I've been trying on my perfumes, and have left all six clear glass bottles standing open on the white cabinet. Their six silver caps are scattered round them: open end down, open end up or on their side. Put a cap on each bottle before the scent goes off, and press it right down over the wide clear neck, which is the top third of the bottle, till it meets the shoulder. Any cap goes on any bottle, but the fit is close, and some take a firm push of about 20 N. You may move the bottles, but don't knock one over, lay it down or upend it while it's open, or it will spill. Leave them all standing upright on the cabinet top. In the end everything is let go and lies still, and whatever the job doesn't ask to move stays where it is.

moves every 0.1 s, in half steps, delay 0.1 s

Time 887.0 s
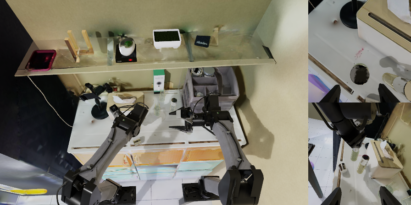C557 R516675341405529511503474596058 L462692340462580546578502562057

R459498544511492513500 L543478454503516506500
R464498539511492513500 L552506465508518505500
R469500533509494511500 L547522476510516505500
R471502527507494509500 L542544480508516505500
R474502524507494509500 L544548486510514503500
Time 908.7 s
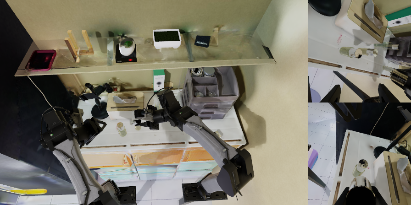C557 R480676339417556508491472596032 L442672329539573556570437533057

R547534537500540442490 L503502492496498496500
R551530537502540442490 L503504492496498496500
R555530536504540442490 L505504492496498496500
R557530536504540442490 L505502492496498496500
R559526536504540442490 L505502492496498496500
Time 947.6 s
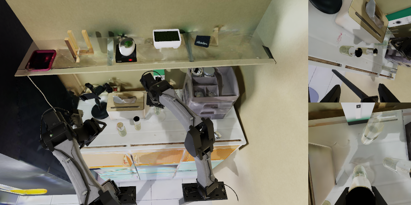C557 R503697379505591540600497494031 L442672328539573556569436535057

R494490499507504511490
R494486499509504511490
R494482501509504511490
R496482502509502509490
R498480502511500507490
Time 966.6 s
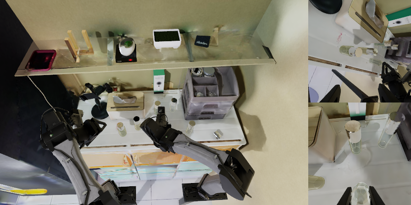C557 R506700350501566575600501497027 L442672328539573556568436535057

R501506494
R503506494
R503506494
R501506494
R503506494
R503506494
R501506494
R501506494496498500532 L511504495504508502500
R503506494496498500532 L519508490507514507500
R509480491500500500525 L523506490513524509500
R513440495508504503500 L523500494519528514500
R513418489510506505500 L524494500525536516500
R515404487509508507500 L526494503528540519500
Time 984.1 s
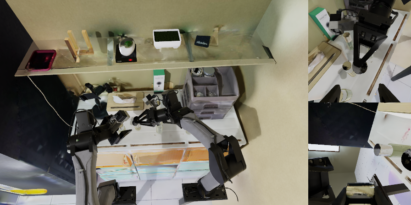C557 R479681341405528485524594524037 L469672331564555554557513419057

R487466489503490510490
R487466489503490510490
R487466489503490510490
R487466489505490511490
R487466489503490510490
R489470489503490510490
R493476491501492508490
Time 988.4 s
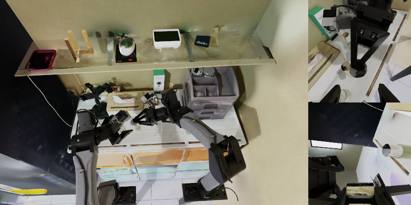C557 R477677340405524482519595526037 L471673332564556553557512419057

R498496498 L516506544508492501500
L512504541508492499500
L510500537508492499500
L513504533506494499500
L509502529506496501500
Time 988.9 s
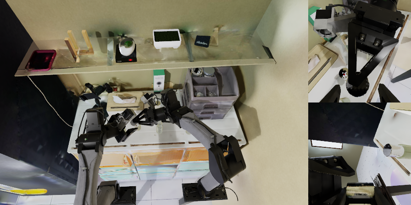C557 R477677340405523481518595526037 L476676336564555553557512419057

L507502527504496500500
L508504525
L508510523
L506510523502498500491
L502506520502498500491
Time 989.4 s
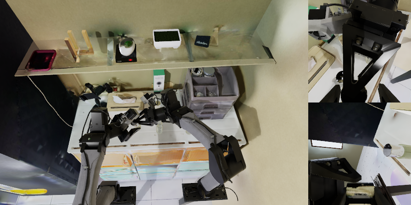C557 R477677340405523481518595526037 L478678336564556552557511418056

L502500520504498500493
L502500518
L500500518
L498500518
L498498518504498500493
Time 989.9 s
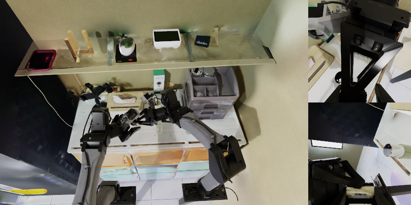C557 R477677340405523481518595526037 L478678337565556552557511418047

L498498518504498500493
L498498516502498500460
L501500514502500498460
L505500509500502496469
L505500509500502496469
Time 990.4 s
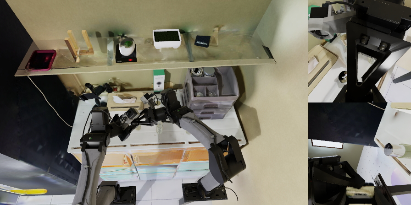C557 R477677340405523481518595526037 L477678338563556554558513420032

L505500507500502496469
L505500507
L505500509
L505500507
L505500507
L505500509
L505500509
L505500509
L505500507
L505500509
L505500507
L505500507
L505500507
L505500507
R502500502500500500522 L505500507
R502500502500500500522 L505500507
R500500500500500500519 L505500507
L502494504
L500492504
R502502496 L500492502
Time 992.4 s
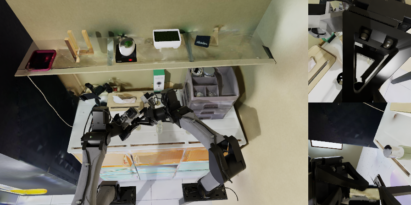C557 R477676340404524482518595527057 L478679338564555553557511419032

R517494488496498500500 L496494498502498502490
R532488479494496497500 L492494495
R548488479492496497500 L492494495
R560488478490494497500 L494494495
R572490483489498493500 L497494494
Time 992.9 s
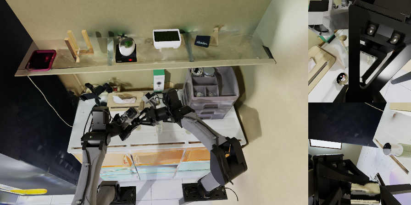C557 R481675340405525483520594528057 L478679338565555553557511419032

R578496482487502489500 L497494494
R587504476488510479500 L494494495
R591510471491516471500 L494494495
R596514467492522463500 L494494495
R600518466492526457500 L497494494
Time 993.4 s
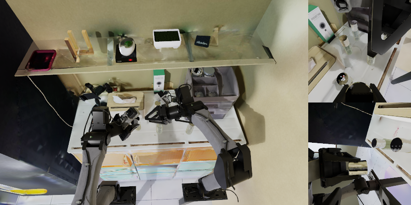C557 R495674341407536493533591526057 L478679338565555553557511419032

R604522466493528453500 L497494494
R606526466491528451500 L497494494
R578526467488518463500 L494494495
R578526465488518463500 L497484486498500502490
R586526466488520461500 L498474478494504497490
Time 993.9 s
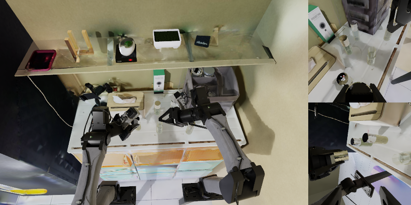C557 R511674339418557509558579521057 L478679338565556552557510419032

R574520467489518469500 L498472480494504497490
R578512465491518467500 L493468487497500506490
R584514460489518465500 L488474495496494516490
R570516465487516471500 L488482497498494518490
R576518461487516469500 L491488505496488524490
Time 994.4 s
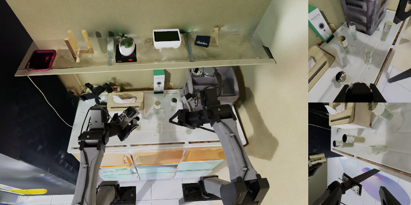C557 R525675339434571522575565513057 L478674336564557552557510419032

R583518458485518466500 L495496512491484527490
R572516463487516473500 L493494513494484523490
R578516461487516471500 L496498518495480528490
R582520460485518466500 L502506518495480532490
R572518463485514472500 L504504518495482528490
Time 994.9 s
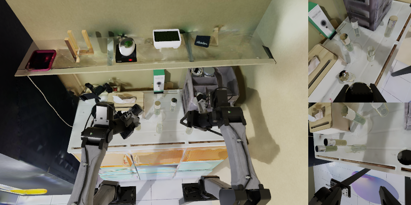C557 R538675338450581530586551503057 L482673337555566551557515419032

R576520461483516470500 L502504522497480530490
R582522460483518468500 L502504522499478534490
R572520461483516472500 L502500520501480530490
R576518461483516470500 L504500520501478532490
R582518462483518468500 L504500522503476534490
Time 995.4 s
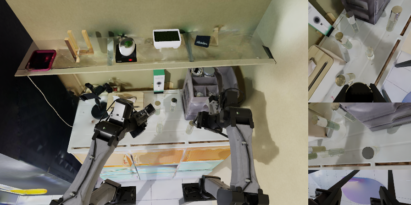C557 R551677337468589533593537492057 L487675338543575550556521420032

R572518463482516474500 L502498522503478530490
R578516465485516472500 L506500521505478535490
R584512468487518471500 L508500523506474541490
R567512470488514475500 L504496522507476535490
R571512477490516475500 L508498523508476537490
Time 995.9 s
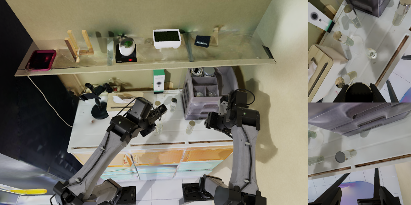C557 R567678336490593535596518478057 L497677340526582551554532422032

R578512484493518473500 L504500522510472541490
R570510487494516475500 L502496522510476537490
R565508488496516478500 L514500521514476542490
R561506488496514480500 L514502521515474548490
R554508485496514483500 L530508527519472552490
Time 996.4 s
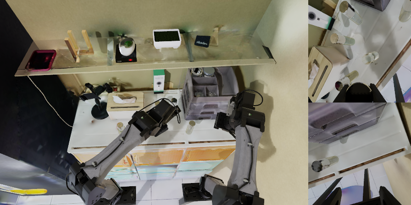C557 R578678336506593536595506469057 L504679342505584554552544427032

R540510482493510487500 L540518524521474554490
R524512482493506493500 L524524526519474548490
R514514483492504497500 L509520527520476538490
R510514483492502497500 L498508524519478528490
R508514485492502499500 L488504523516482518490
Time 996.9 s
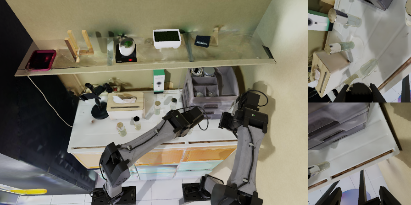C557 R582677336511593536594502465057 L517688344484580557546557433032

R506514484492502499500 L486504525515484512490
R506514484492502499500 L486506523513486509490
R506514484492502499500 L486510523511488509490
R506514484492502499500 L482514520509490507490
R506514484492502499500 L476512518508490505490
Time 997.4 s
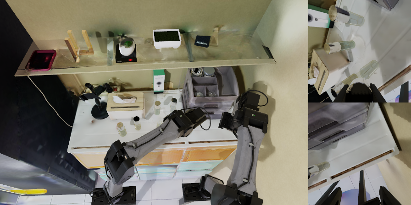C557 R582677336512593536594502465057 L518690345482580557550558436032

R506514484492502499500 L472510515508490505490
R504514484494500499500 L470500515508490503490
R501514486494500501500 L471492513508492503490
R499512488 L475486512508492503490
R499508490 L479480512510494501490
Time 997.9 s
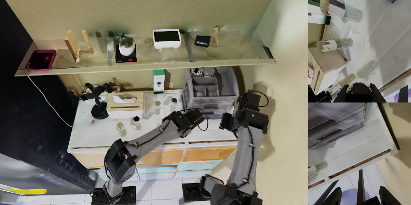C557 R583678335513593535593501464057 L515694346479580555550558436032

R497508492 L481478510510494501490
R497508492 L481478510510494501490
R497510492 L481476510510494503490
R497508492 L481476510510494503490
R495508491 L481476510510494503490
R495508491 L481476510510494503490
R497508492 L481476510510494503490
R497508492 L481476510510496503490
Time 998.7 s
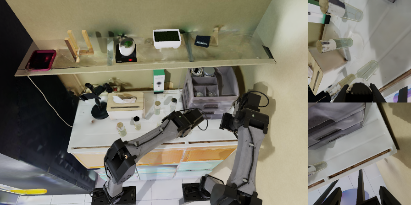C557 R583678335513593535593500464057 L515694346479580555551558436032

R495508491 L483478508510496503490
R495508491 L487480505508498503490
R495508491 L490486503506498503490
R495508491 L490488503506498503490
R495508491 L492488503
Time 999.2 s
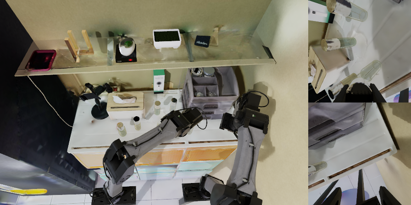C557 R584678335513593535593500464057 L514693347478579557552559438032

R497508492 L490490503
R497506494 L492490501
R497506494 L492490501
R496504496 L492490501
R496504496 L492490501
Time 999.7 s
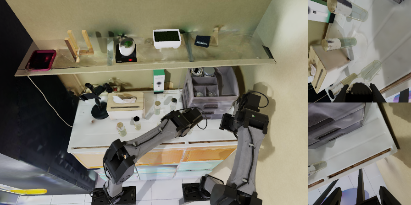C557 R583679335513593534593500464057 L514693347478579557552559438032

R496504496 L492490501
R496502496 L492492501
R496502496 L494496499
R498502496 L496500500
R496502496 L496504500
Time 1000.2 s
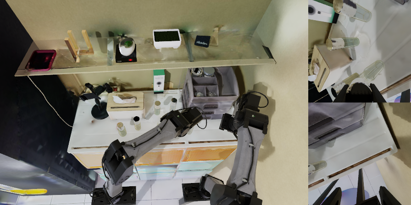C557 R583679335513593534593500464057 L513691347478578559552561440032

R496502496 L498504498
R496502496 L498504498
R496502496 L498504498
R496502496 L498504498
R498502496 L498504498
R498502496 L498504498
R496502496 L498504498
R496502496
R498502496 L498506502
R498502496 L497510506502500504490
R496502496 L495514508
R498502496 L495516510500498502490
R498502496 L495518512
R498502496 L495518514500498500490
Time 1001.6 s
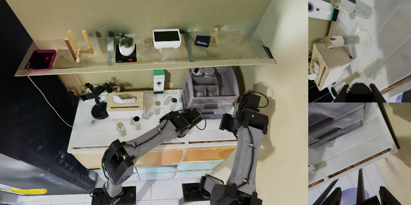C557 R583679335513593534593500464057 L512693347475577558551562440032

R496502496 L493516511
R496502496 L495508510500498500490
R498502496 L497506510502498496490
R498502496 L497504510503498494490
R496502496 L495508508503496488490
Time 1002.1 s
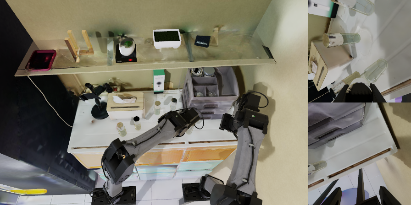C557 R583679335513593534593500464057 L510695348473577558552562441032

R496504496 L495506506504496484490
R496502496 L498504504507484475490
R498502496 L504502504509472467490
R496502496 L506504505510462463490
R496502496 L506508503510458461490
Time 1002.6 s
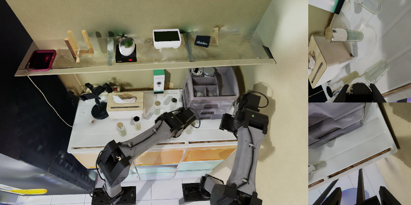C557 R583679335513593534593500464057 L507695348475577559564559451032

R496502496 L504508502510456459490
R498502496 L502508502510456459490
R496502496 L500508500510456459490
R498502496 L502508500510456459490
R498502496 L502510500510456461490
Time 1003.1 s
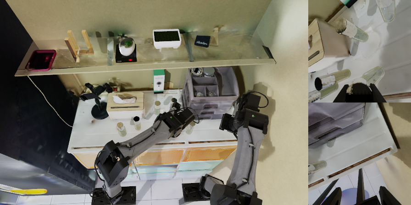C557 R583679335513593534593500464057 L507695348475577559585546476032

R498502498 L502510502508456461490
R498502498 L502512502508456461490
R498502498 L500512502508456461490
R498502498 L500512500508458461490
R498502498 L500514498508458461490
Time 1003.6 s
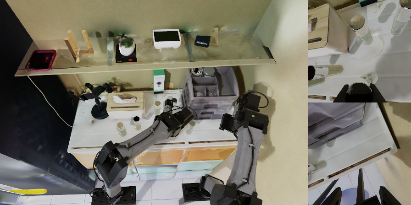C557 R583679335513593534593500464057 L506695349475577559596528504031

R498502498 L502514498508458463490
L502514500506458462490
L502514500506460462490
L502514500506462464490
L504516500505472472490
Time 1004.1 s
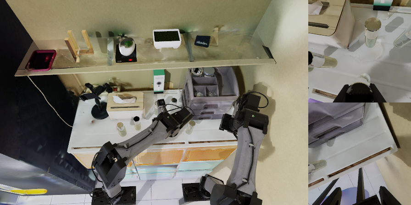C557 R583679334512593533593500464057 L505695349476577559596509528031

L506518501502484480490
L510520499497492488490
L512522499495498491490
L514520499495500493490
L512522499494502495490
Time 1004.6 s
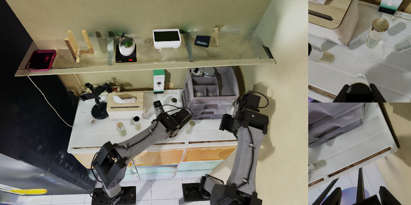C557 R583679334512593533593500464057 L505696349477578559593500537031

L510524499494504497490
L510522499494504497490
L510518499494504497490
L508510501496502496490
L506506503
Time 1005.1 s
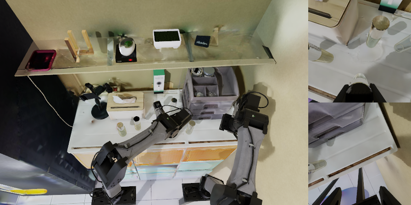C557 R583679334512593533593500464057 L505697349477578558593500537031

L506506503
L508506501
L508506501
L508506501
L508506501
L508506501
L508506501
L508506501
L508506501
L506504501
L504502500
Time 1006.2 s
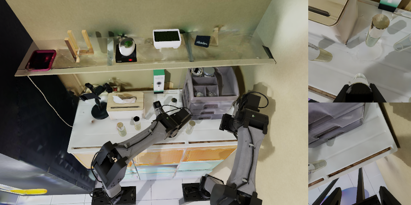C557 R583679334512593533593500464057 L506698349478579558593499537031

L502502502
L502502502
L504502500
L504502500
hold
hold
L504502500
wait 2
L504510502499506510490
L504518502500510520490
L506524505498514524490
L508530505498514524490
L506534505498510522490
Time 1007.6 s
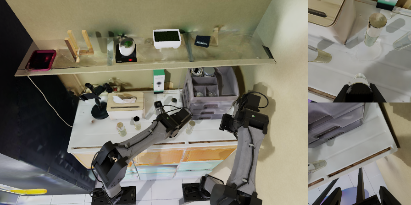C557 R583679334512593533593500464057 L507699349478579558595502533031

L504534504500508518490
L500536504501502514490
L498538502501498510490
L498538500499496510490
L498538498499498510490
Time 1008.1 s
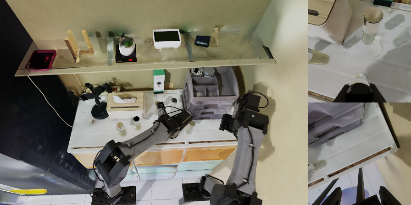C557 R583679334512593533593500464057 L507701349478578558595504530031

L491546489489498513490
L484556480480500516490
L482568474474500518490
L483578472472500519490
L486566475476502518490
L488552481481500514490
L493534489489498507490
L500514498496496498490
L500514498
L498516496
L498516496
L496516496
L498516496
L498516496
L498516496
L498516496
L498516496
L498516496
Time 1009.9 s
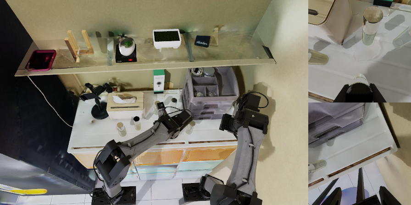C557 R583679334512593533593500464057 L508701350478578559595503531031

L498516496
L498516496
L498516496
L498514496
L498514496
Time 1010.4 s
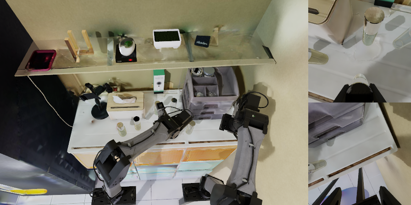C557 R583679334512594533593500464057 L508701350478578559595502532031

L498514496
L500514498
L500514498
L498514498
L498514498
L500514496
L498514496
L500502500502500504490
L500490504505500507490
L498506496497502510490
L495522485489502511490
L490538477481504514490
L487554469472504515490
L481578452462504520490
L474604437449506523490
L474604435449506523490
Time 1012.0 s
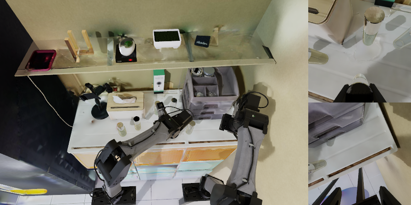C557 R583679334512594533593500464057 L508702350478578558594503533031

L474602435449506523490
L500500500500500500490
L500500500
hold
L500504498
L498504498498500502528
L498504498498500502528
L498504498498500502523
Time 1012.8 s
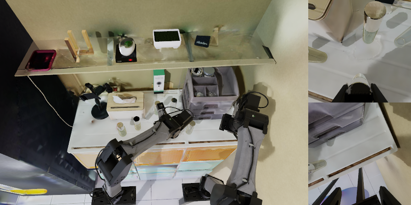C557 R583679334512594533593500464057 L509704349479580556595503532057

L496496502
L491492505506500505500
L491492505505500507500
L489446507516498506500
L487402507526496505500
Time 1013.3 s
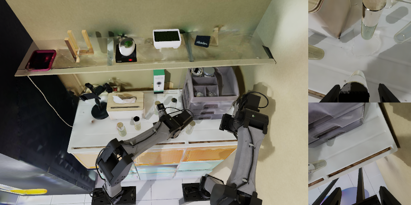C557 R583679334512594533593500464057 L509705349480582554595502532057

L486380495526496505500
L483366486528494505500
L481368468526496505500
L476372457524498502500
L468398455522498500500
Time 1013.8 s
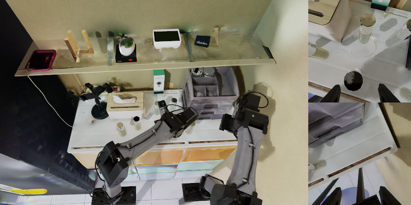C557 R583679334512594533593500464057 L511693346480579558594499534057

L464422454520498498500
L465444462525498490500
L467464471527498487500
L470480481527498489500
L478480496527498489500
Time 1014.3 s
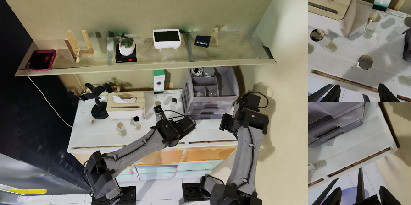C557 R583679334512594533593500464057 L507688337484578561594493533057

L486480503525498490500
L487476507523498492500
L489468507523500494500
L487458507525500494500
L483452506526500497500
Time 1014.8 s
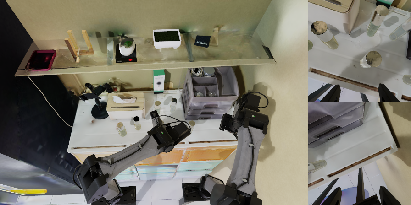C557 R583679334512594533593500464057 L504692335487577562594489533057

L479448506528500499500
L479448508526500501500
L483452508524500500500
L487456509522500500500
L491456511520498500500
